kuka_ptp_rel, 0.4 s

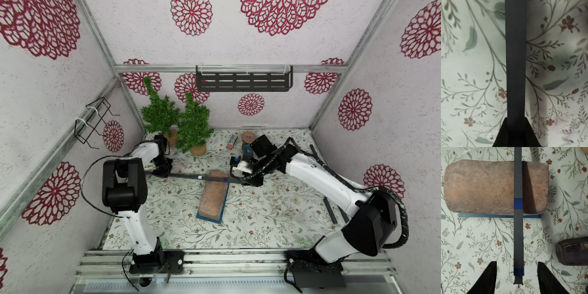R joints 34 95 80 -56 -19 -38, 281 -46 170, 10 46 -88, 97 -23 0, 47. L joints 5 115 81 -55 -2 -74, 374 340 43, 3 4 -100, 97 -22 2, 14. Camera -56 59 795, 63 0 -77, -1 -100 0

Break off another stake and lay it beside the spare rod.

R: PTP_REL {A1 1.80, A2 3.14, A3 -3.13, A4 6.76, A5 0.65, A6 1.67}
R: GRIP(46.3)
L: GRIP(0.0)
